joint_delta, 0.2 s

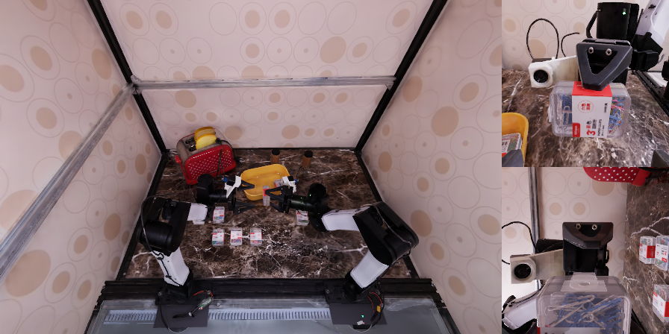R joints 28 96 35 60 -48 89, 301 -8 186, 25 97 -1, -2 -1 -100, 49. L joints -15 101 40 57 76 2, 305 60 182, -1 -100 -1, -100 0 4, 91. Camera -140 57 880, 65 0 -76, 0 -100 -1

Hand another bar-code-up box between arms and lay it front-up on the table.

R500500500500500500456 L487504505502485500501
